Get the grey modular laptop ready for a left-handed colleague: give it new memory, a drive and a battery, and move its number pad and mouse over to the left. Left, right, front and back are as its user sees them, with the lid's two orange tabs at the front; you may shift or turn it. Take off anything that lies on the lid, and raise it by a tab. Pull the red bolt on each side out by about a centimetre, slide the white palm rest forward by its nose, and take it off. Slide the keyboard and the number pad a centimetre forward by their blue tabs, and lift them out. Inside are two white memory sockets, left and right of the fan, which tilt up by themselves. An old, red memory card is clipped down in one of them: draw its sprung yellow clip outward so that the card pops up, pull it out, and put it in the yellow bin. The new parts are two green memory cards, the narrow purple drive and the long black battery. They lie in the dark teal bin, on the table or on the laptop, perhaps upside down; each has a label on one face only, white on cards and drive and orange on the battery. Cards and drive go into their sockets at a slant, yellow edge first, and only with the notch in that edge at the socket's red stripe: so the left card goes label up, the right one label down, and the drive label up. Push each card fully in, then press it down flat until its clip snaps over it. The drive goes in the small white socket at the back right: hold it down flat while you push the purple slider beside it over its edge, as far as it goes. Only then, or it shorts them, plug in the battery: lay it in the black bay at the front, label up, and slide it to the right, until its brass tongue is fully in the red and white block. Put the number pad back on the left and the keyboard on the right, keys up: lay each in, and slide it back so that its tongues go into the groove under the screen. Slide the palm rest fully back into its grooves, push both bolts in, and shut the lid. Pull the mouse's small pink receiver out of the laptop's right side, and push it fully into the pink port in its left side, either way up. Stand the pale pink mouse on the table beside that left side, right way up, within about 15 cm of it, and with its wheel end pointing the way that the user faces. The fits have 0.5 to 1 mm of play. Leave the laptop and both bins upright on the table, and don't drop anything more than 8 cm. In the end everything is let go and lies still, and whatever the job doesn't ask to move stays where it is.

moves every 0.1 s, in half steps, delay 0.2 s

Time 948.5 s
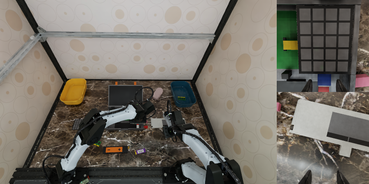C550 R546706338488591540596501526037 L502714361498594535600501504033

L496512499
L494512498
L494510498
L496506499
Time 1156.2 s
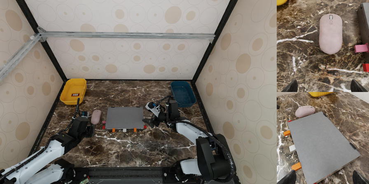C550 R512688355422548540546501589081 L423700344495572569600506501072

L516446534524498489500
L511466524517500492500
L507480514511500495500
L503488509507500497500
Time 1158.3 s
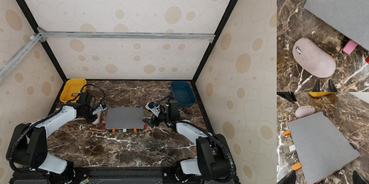C550 R512688355422548540546501589081 L432702361515593533550522416008

L533546457467568481500
L522526455475542484500
L515510452481522485500
L510506459482512488500
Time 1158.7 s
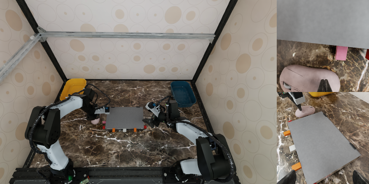C550 R512688355422548540546501589081 L436710362526596510508508401002

L508506462483506489500
L506506461482504491500
L506506466484502492500
L504506472487502494500
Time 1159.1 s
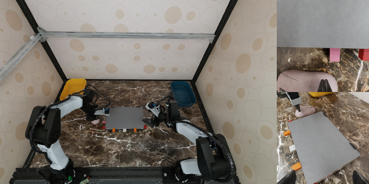C550 R512688355422548540546501589081 L437710361529595507504507400002

L503508481491500496500
L500508488494500498500
L498508492
L497508493
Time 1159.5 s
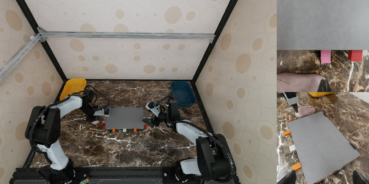C550 R512688355422548540546501589081 L438710358532595503503502400002

L498506496
L498506496
L498504499
hold
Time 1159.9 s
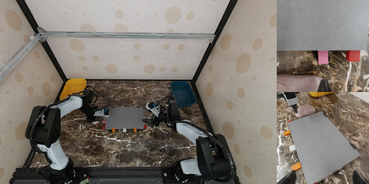C550 R512688355422548540546501589081 L437711357532595501503500400002

hold
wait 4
L502508501501500506500
L504516498501500510500
L504522498501498513500
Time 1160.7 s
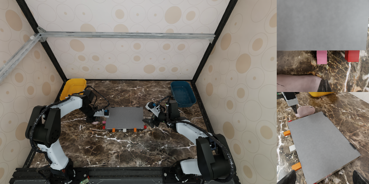C550 R512688355422548540546501589081 L437711357532595501503500400002

L505526496502498516500
L504524501503498514500
L501522506503498509500
L500520507503498507500
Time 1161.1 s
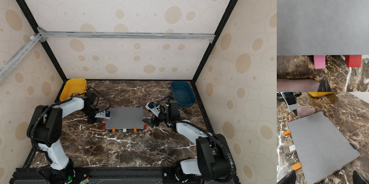C550 R512688355422548540546501589081 L438714356529596500502500400002

L500520507503498507500
L504514505
L508510505
L513506506
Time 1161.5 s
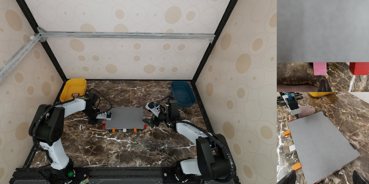C550 R512688355422548540546501589081 L439717356527596501503500400002

L514504504
L508502505
L510498507
L510498507
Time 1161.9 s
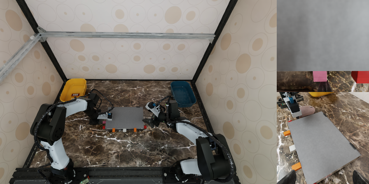C550 R512688355422548540546501589081 L439718356525597501503500400002

L510498507
L510498507
L510498507
L510496507
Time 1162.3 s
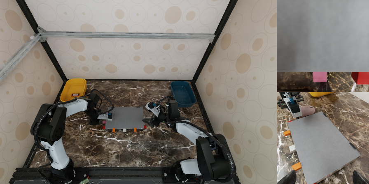C550 R512688355422548540546501589081 L439719356525597501503500400002

L510496507
L510496507
L510496507
L508496505
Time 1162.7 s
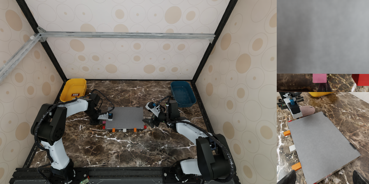C550 R512688355422548540546501589081 L439719356523597501504500400002

L508496505
L512494508
L512494510
L513494509
L513494509503500495500
L506492506504500493500
L498492503504502493500
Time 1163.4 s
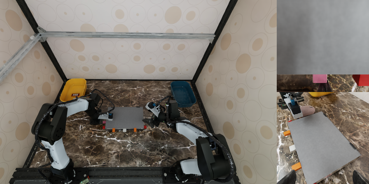C550 R512688355422548540546501589081 L439719356522598500504500400002

L494484501504502493500
L491476499504500493500
L491460499504500493500
L489446498503500495500
L484432499502500489508
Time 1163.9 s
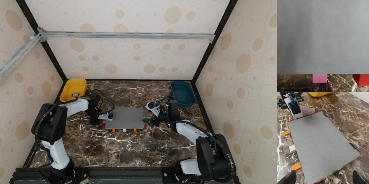C550 R512688355422548540546501589081 L440718356523597501503500400002

L478424497501498484508
L453416498499498461540
L428412496498496441539
L421414496497496428540
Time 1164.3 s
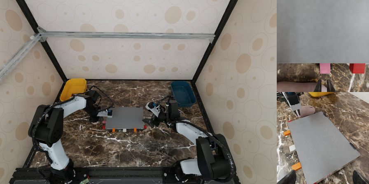C550 R512688355422548540546501589081 L440711358530595503503502400017

L434414490499500425534
L472436481499508444523
L499464473495510463508
L510484466492510480500
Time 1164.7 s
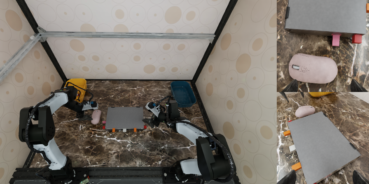C550 R512688355422548540546501589081 L426699363557582509511503401075

L505490470492506490500
L498492474492502495500
L495494478493500496500
L493496481492500497500
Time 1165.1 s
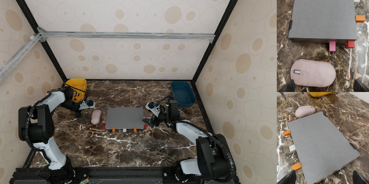C550 R512688355422548540546501589081 L428696362566575506507502400079

L495498485
L494498491
L495500497
hold
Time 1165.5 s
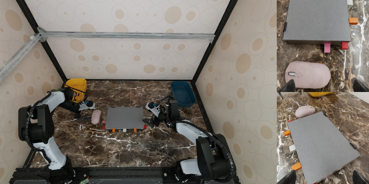C550 R512688355422548540546501589081 L428696360567574503505499400079

hold
hold
hold
hold
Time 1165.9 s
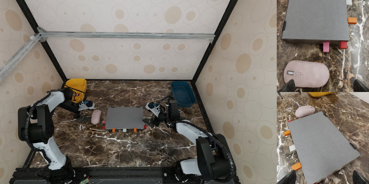C550 R512688355422548540546501589081 L428696359567574503506498400079

hold
hold
hold
hold
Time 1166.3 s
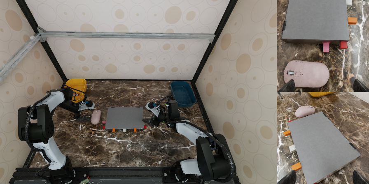C550 R512688355422548540546501589081 L428696359567574503506498400079

hold
hold
hold
hold
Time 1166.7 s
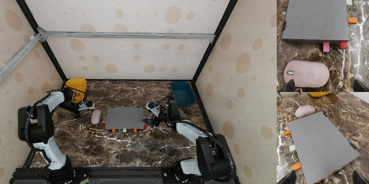C550 R512688355422548540546501589081 L428696359567574503506498400079

done
